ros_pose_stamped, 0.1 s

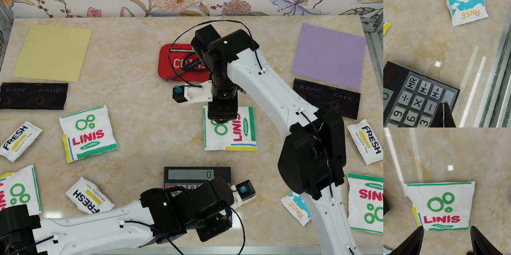R 406 -65 89, 2 1 -100, 100 -3 2, 60. L 157 -63 70, 22 -51 -83, -92 -39 0, 0. Camera -8 1 864, 42 1 -91, 0 -100 -1
right_pose: {position: {x: 0.4057, y: -0.0652, z: 0.0888}, orientation: {x: 0.718, y: 0.696, z: 0.008, w: 0.003}}
right_gripper: {position: 0.0601}
left_pose: {position: {x: 0.1573, y: -0.0630, z: 0.0701}, orientation: {x: 0.797, y: -0.529, z: 0.242, w: 0.161}}
left_gripper: {position: 0.0000}

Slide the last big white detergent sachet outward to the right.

right_pose: {position: {x: 0.4013, y: -0.0632, z: 0.0742}, orientation: {x: 0.709, y: 0.705, z: -0.004, w: -0.001}}
right_gripper: {position: 0.0604}
left_pose: {position: {x: 0.1574, y: -0.0642, z: 0.0640}, orientation: {x: 0.802, y: -0.529, z: 0.231, w: 0.152}}
